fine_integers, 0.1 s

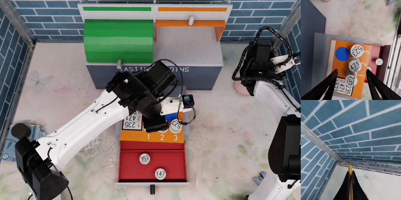R 485 -461 197, 41 -86 -31, -88 -29 -37, 7. L 278 -34 198, 9 -35 -93, -99 -14 -4, 66. Camera 2 -4 867, 45 1 -89, 1 -100 -1
48501,-46100,19654,16287,-15575,15346,666,27832,-3362,19813,21773,-19061,4485,6583

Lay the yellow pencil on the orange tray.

47733,-46541,24101,16573,-15436,15060,0,27964,-1013,20849,22660,-17871,5448,6638
